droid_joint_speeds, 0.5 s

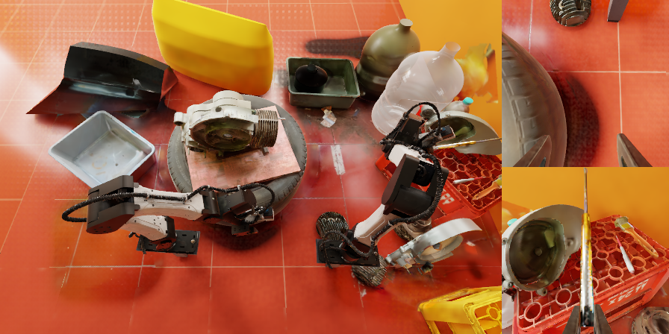R joints -21 98 55 10 52 34, 348 -590 387, 19 -92 -33, -98 -16 -10, 12. L joints -73 76 33 -14 7 10, 71 14 273, 4 -54 -84, -100 -9 1, 56. Camera -177 8 1176, 46 3 -89, 7 -100 0

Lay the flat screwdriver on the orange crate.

[-0.09, 0.77, 1.15, -1.23, -0.08, 0.67, 1.00, 0.00, 0.00, 0.00, 0.00, 0.00, 0.00, 0.41]
